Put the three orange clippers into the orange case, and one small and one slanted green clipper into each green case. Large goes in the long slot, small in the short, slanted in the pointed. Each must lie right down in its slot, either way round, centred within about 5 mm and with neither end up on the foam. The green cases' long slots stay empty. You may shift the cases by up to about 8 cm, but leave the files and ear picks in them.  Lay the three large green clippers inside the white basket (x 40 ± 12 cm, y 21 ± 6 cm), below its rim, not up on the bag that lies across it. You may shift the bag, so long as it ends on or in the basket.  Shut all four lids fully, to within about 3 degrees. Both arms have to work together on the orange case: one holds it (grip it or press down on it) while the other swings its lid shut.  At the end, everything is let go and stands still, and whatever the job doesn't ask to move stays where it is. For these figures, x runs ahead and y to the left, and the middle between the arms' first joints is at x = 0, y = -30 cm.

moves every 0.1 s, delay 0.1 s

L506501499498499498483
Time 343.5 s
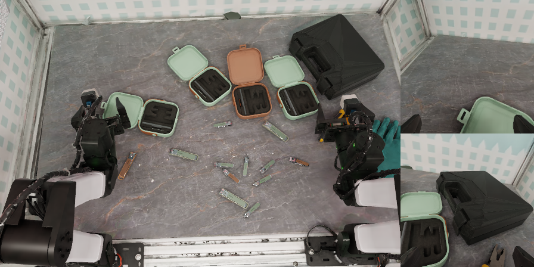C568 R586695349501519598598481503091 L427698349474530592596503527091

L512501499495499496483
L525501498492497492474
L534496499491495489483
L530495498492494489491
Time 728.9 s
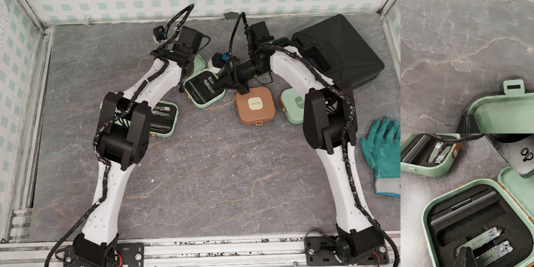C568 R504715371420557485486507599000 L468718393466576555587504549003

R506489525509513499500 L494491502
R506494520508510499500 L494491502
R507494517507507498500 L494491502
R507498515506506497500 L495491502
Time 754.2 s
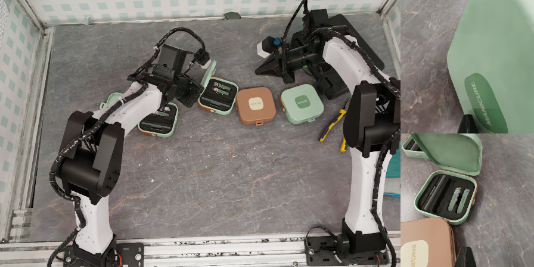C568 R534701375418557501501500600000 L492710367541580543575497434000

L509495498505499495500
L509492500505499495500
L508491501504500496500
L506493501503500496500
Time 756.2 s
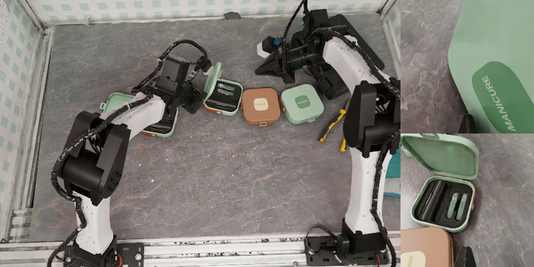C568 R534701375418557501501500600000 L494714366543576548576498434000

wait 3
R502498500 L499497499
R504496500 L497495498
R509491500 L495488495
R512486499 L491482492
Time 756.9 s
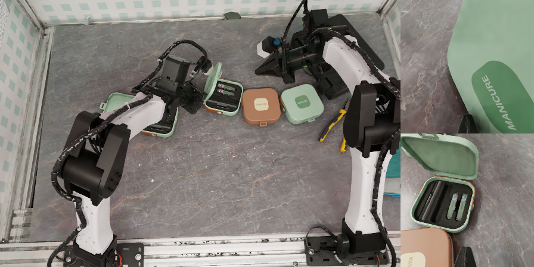C568 R534701375418557500501500600000 L495714366544577547575497434000

R518480501 L488474490
R521477501 L487467490
R521476500 L486465491
R519477498 L484468492
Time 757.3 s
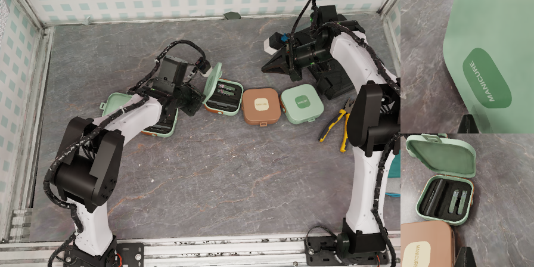C568 R539697375418557501501500600000 L494709362545576546574496433000

R516474497 L483469492
R514472497 L482469492
R514468496 L483463492
R514466495 L484456493
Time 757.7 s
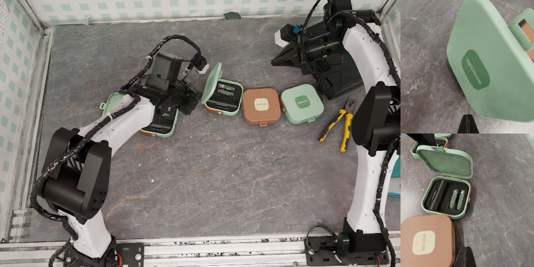C568 R544688376418557502501497600000 L491702359546576546575495434000

R510479495 L486456496
R505495495496499502500 L488460499
R502512495493499502500 L488469499
R501515497494499501500 L489476498
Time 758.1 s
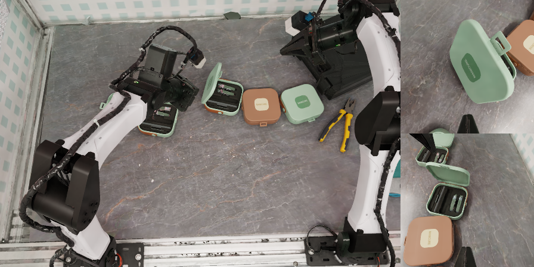C568 R547677376418557505501493600000 L490693358546576546575495433000

R501515499495500501500 L489477499
R501515500495500501500 L491476501
R500514501496500501500 L491473503504499501500
R501511501497500501500 L491473503504499501500
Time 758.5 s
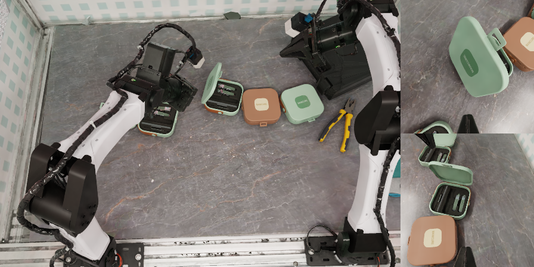C568 R547678375418557503500496600000 L489691356545578544575495434000

R501505501 L491473503504499501500
R501500500 L491476503504499500500
L491479503504499500500
L492481504504499500500
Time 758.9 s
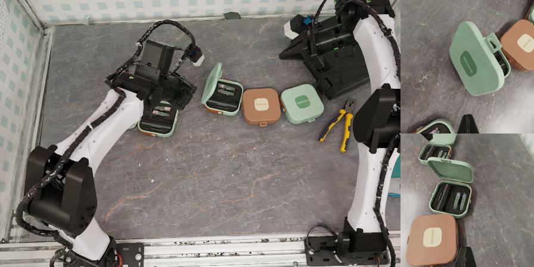C568 R547682375418557501500499600000 L489688356545578544574494433000

L492482504504499501500
L493482504504499501500
L493481504504499501500
L494483505504499500500
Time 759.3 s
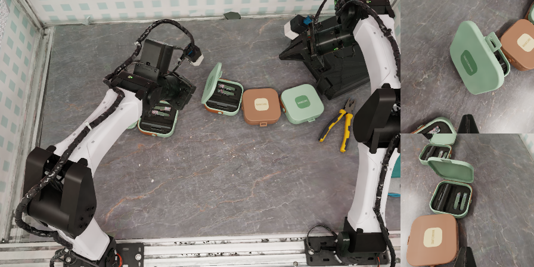C568 R547682375418557501500499600000 L488687356545578544574495433000

R500498500 L495489503503499501500
R500498500 L497497502
R500498500 L498502500
R499498500 L499503500
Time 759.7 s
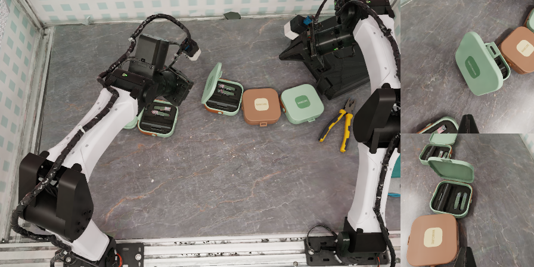C568 R547682375418557501500500600000 L487683357545576547575497434000

R500497500 L500502501
R500497501 L500502501
R500496501 L501502501
R500496501 L501502500
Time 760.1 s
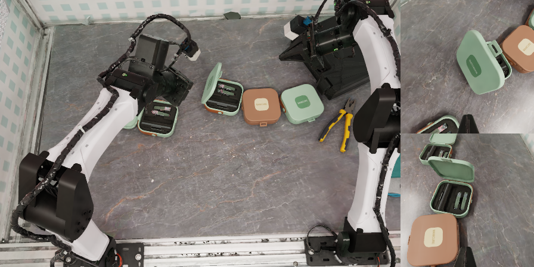C568 R547682375418557500500500600000 L486683357544577547575497434000

R500496501 L501502501
R500497501 L501502500
R500497501 L501502501
R500497501 L501502500
R499497501 L508507508500502501500
R500497501 L515512516499503502500
R500497501 L521516523499504503500
R500497500 L522519523499505504500
L522519520498505504500
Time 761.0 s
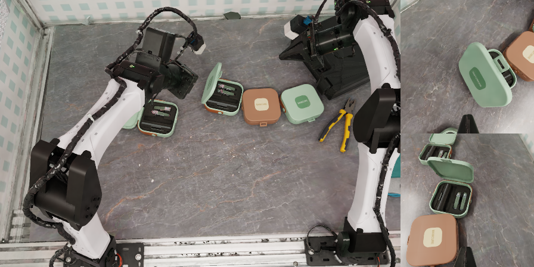C568 R547682375418557501500499600000 L489684362544577547574499433000

L521517520499505504500
L520515512498504503500
L519517502498502503500
L518517494497501502500
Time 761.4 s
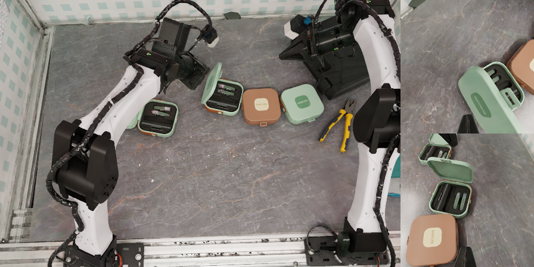C568 R547682375418557501500499600000 L497688370544578545571501429000

L519516493
L518517495
L518518497
L516517498
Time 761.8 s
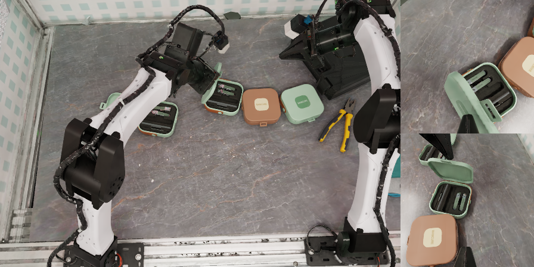C568 R547681375418557501500498600000 L502691368544579543569501427000

L514516499
L512516499
L508516500
L507517499
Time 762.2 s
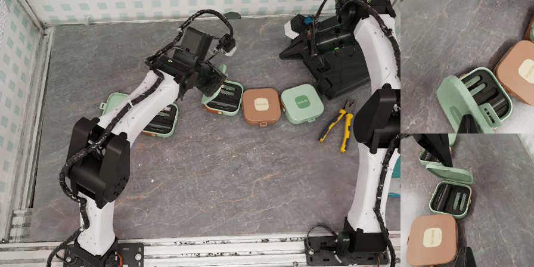C568 R547681375418557501500498600000 L507693367544579544569502428000

L506519498
L506520497
L507521496
L506521496
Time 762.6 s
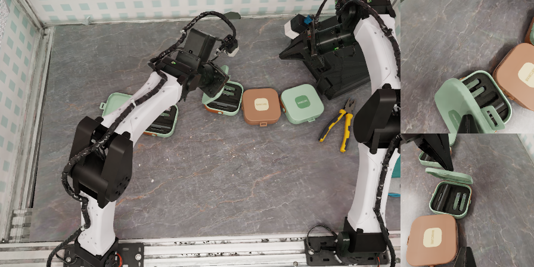C568 R547681375418557501500498600000 L509694368544578545569502428000

L504520496497499501500
L502518497497499501500
L501517497497499501500
L501517497497499500500
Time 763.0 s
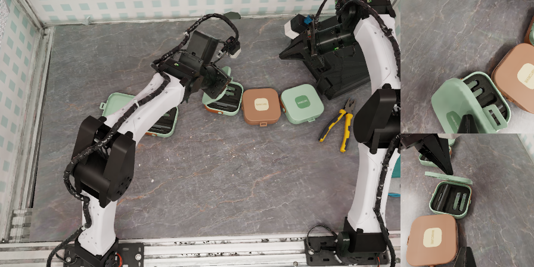C568 R547681375418557501500498600000 L510695368544578545569502428000

L501516497497499500500
L501516497497499500500
L501514497497499501500
L501509497
L500503498
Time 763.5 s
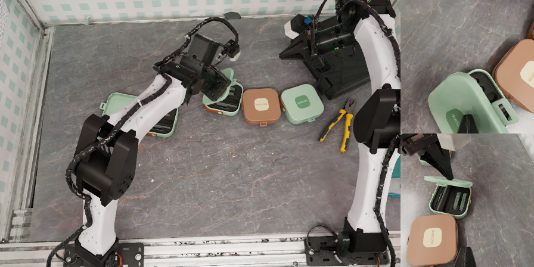C568 R547681375418557501500498600000 L510698367543579543570501428000

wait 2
L499498501
L499498501
L499498501
L500498500
hold
L500498500
L500498500
L500498500
L506505498
L512512496
L516519495
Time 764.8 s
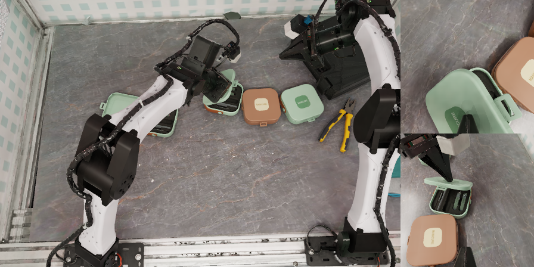C568 R547681375418557501500499600000 L510699366543579543570501429000

L518527494
L514531496
L510531498
L506525500
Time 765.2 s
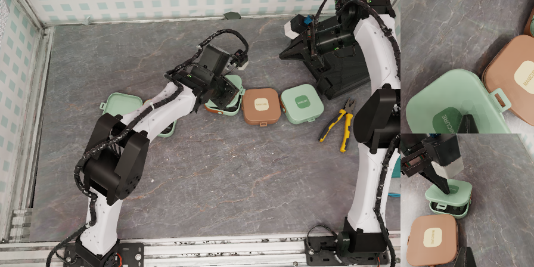C568 R547681375418557501500499600000 L515706364543580543569501428000

L504521501
L499516502
L495512503
L495510502
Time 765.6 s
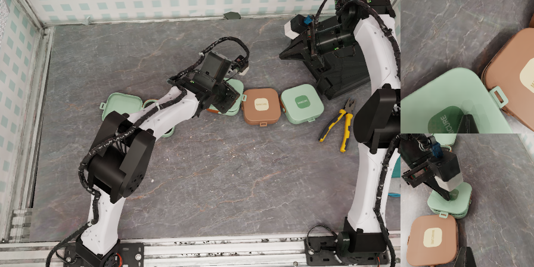C568 R547681375418557501500499600000 L516710364543579543570501428000

L493510501
L490511502
L489511501
L487512501
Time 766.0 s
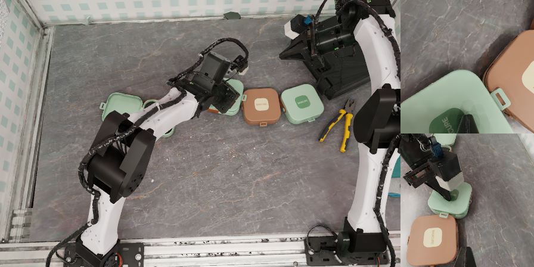C568 R547681375418557501500499600000 L516710365544578544570501428000

L485513500
L484514499497500502500
L486514498497501503500
L487513496497500504500
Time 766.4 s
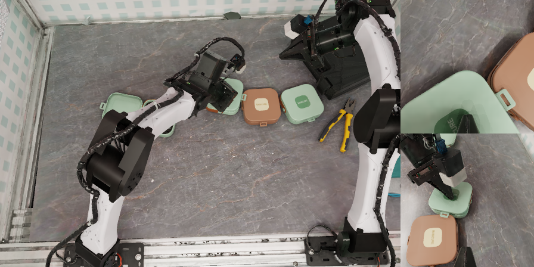C568 R547681375418557501500499600000 L515711366546576545570500429000

L488513494496500504500
L489513494496500504500
L489513494496500504500
L489513494496500504500
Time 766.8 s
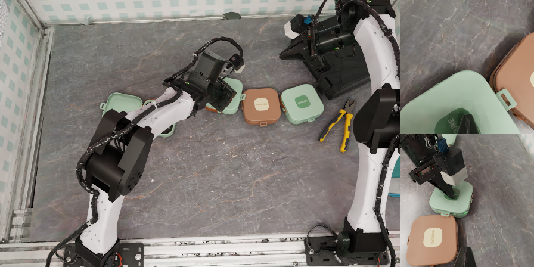C568 R547681375418557501500499600000 L515711367546576546570500429000

L490512494496500504500
L493510493496501503500
L495508494497501503500
L496508494497500503500
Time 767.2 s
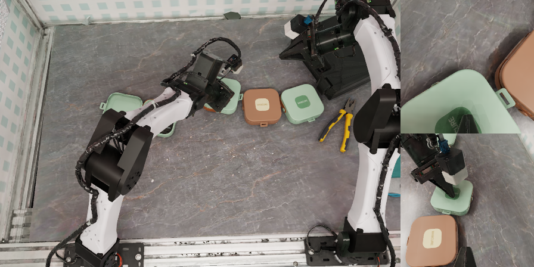C568 R547681375418557501500499600000 L513712367545577545570501428000

L496507495497500502500
L496507495497500502500
L496507495497500502500
L497507495497500502500
L497507496497500502500
L497506496
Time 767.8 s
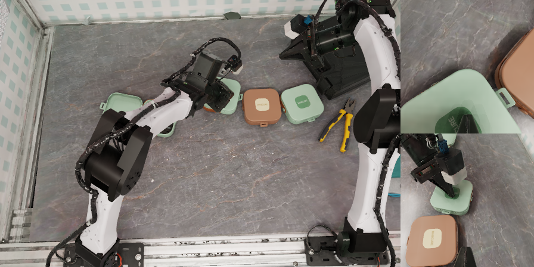C568 R547681375418557501500499600000 L513712366545577545569501428000

L497506496
L498506497
L498506497
L499506497
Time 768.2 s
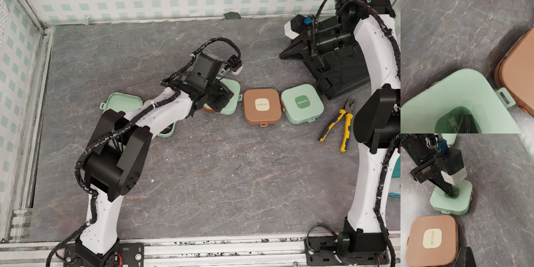C568 R547681375418557501500499600000 L513712366545577544569501428000

L499506497
L498506497
L499506497
L498506497
L499506497
L499506497
L499506497
L498501497
L498495497
L499482497498500501514
L500468499499500500505
L499463501499496498509
L498458505500492496505
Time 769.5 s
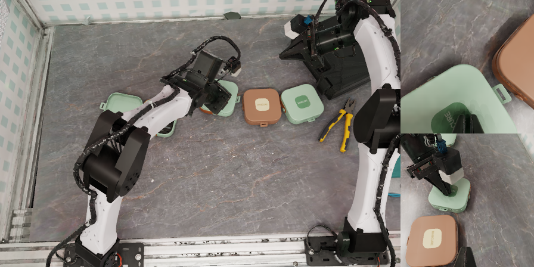C568 R547681375418557501500499600000 L510712363541583538570499428006

L495459507500486493518
L491459511501480491512
L487460513501476489518
L484460515502474488512
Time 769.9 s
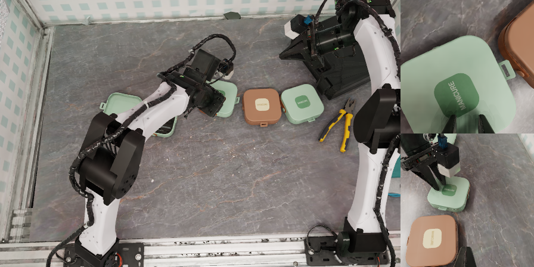C568 R547681375418557501500499600000 L504711357533589531578493438025

L484460515502473488507
L485460516503473488500
L486461516503473487500
L487460517504473487500
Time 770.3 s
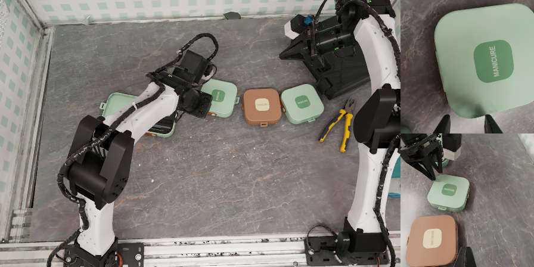C568 R547681375418557501500499600000 L495712354525593527590488458034

L487459519505473487500
L487459520505473487500
R494502499 L487461519505473488500
R489504497500499500500 L487462519505474488500
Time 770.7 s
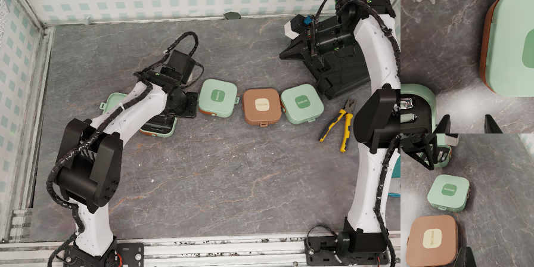C568 R547682375418557501500499600000 L484711350519596522598484487034

R476506494501497500500 L488464519505475489500
R464503493503497500500 L488465519506476489500
R464498495505497500500 L495466521508481490500
R462498496506497500500 L497466521509482490500
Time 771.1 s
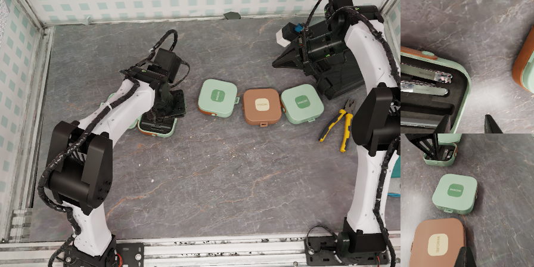C568 R541687371418557496498504600000 L475710346515598516598483513034

R463499500506498500500 L498466522509483490500
R462504498505499500500 L497467523509483490500
R458505497505499499500 L495468523509482490500
R456505497505499499500 L495468523509482491500
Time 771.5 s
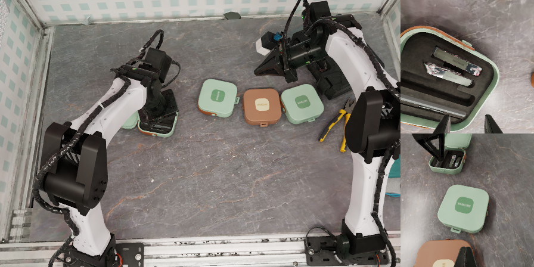C568 R530689366418557492494505600000 L470709344512599511594485531034

R457502499506499500500 L495468523509482491500
R458502500506500500500 L495469522509482491500
R458503499506500500500 L494469523510482491500
R458502499506500501500 L494469524510483491500
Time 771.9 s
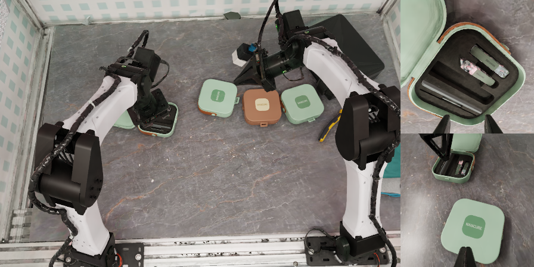C568 R517694362419557489490505599000 L464709342511599505587487548034

R456501499506499501500 L493470523509483492500
R456501499506499501500 L493472523509483492500
R456502500506500501500 L493472523509483493500
R456507498505500501500 L493472525509482493500
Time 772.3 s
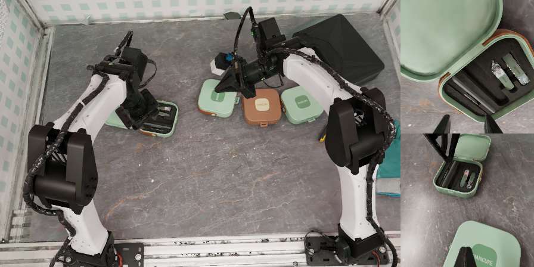C568 R504696358419558487487503599000 L458708339512599500578491562034

R456511498504500500500 L492472525509482493500
R456514498503500500500 L492472526510482493500
R456520499502500500500 L491473527510482494500
R455526500502500500500 L490474527510482494500
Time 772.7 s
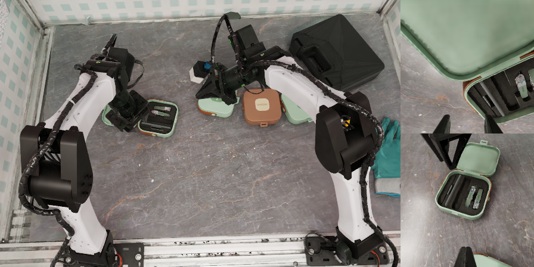C568 R491697353420558486484502599000 L452707337514599494566496575034

R458525502503500500500 L490474527510483495500
R462524505504500501500 L486477526508481495500
R466523507505500502500 L483479525507479495500
R476516510505500502500 L489480526509483496500
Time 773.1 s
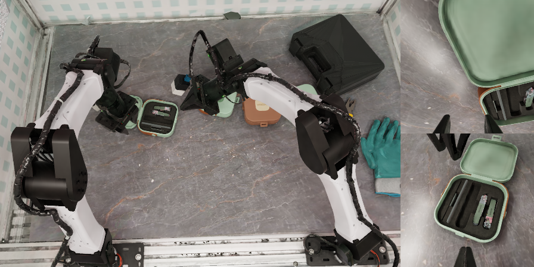C568 R481705349421559483481504598000 L447706335516598490554500584034

R483512511504501502500 L490488525508483497500
R488507511505501502500 L491493525507484497500
R490505511505501503500 L490496526507484497500
R491505510504501502500 L491500527507485497500
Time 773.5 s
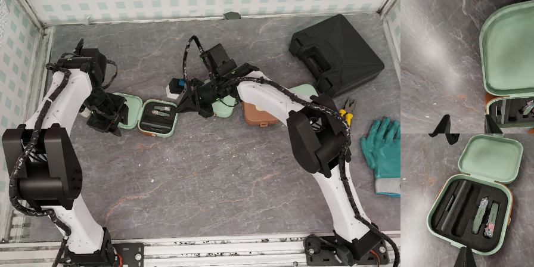C568 R477709349421559483481504598000 L441705333519597487537505593034

R491505509504501502500 L495501527508488498500
R492506508503501501500 L499501528509491498500
R492506507503501501500 L499501527510492498500
R492507507503501501500 L498502527510492498500
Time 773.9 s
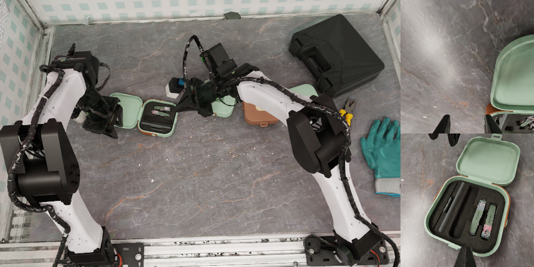C568 R477709349421559483481502598000 L438707333522596484527510596034

R493505506 L499500528511493499500
R494502504 L500501531512495499500
R496498503 L501502532513496500500
R498496502 L502501532513497500500
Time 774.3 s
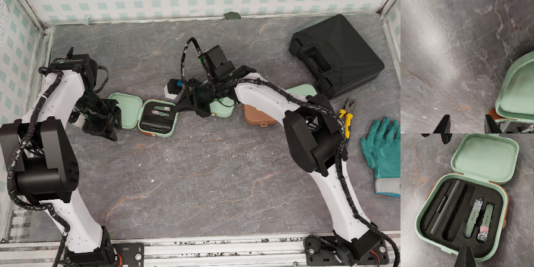C568 R476711351421559485482501598000 L437709331523596482523513596034

R499498501 L501499532514497500500
L501496533514497500500
L501495532514498500500
L501495532514498500500
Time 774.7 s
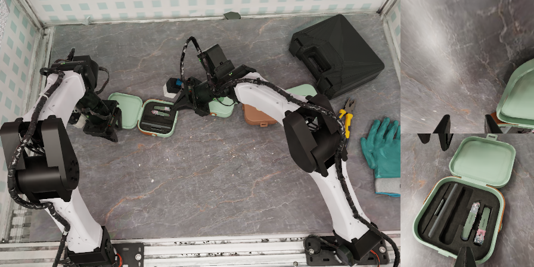C568 R475710351420558486482499598000 L437710331523595481522513597034

L501495532514498500500
L501495531514498500500
L501495527512499500500
L501495521510500500500
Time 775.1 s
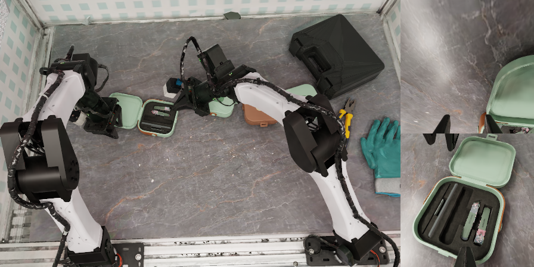C568 R475710351420558486482499598000 L437710334523596485521510597034

L501496514507500500500
L501497508504500500500
L500497504
L500497501
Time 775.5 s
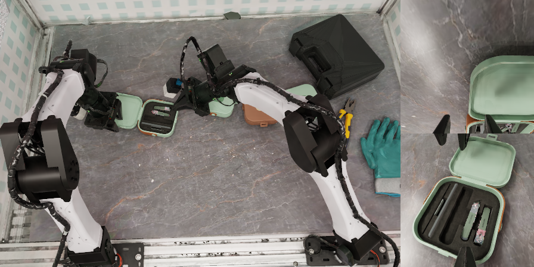C568 R475710351420558486482499598000 L437710339523597493520502598034

hold
L500499499
L500499499
L500499499
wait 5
L501505499
L501510499
L501510499
L501514499
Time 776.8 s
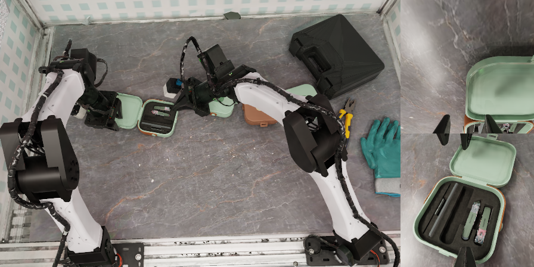C568 R475710351420558486482500598000 L437710340523597494520501598034

L501515499
L502517499
L502515499
L502515499
